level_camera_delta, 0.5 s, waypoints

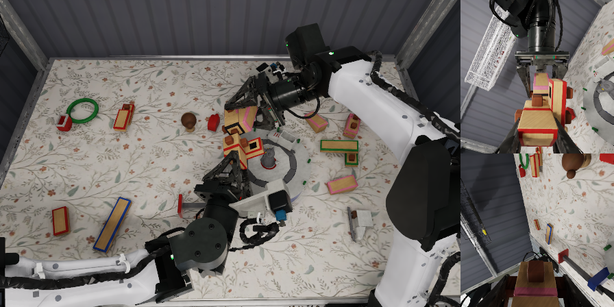R 20 511 381, -88 47 -9, 48 87 -14, 53. L 20 481 255, 27 -1 96, 45 89 -12, 31. Camera 709, 1 87 49, 100 -2 0

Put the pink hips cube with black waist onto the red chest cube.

R498488498502499504459 L502500501500501500469
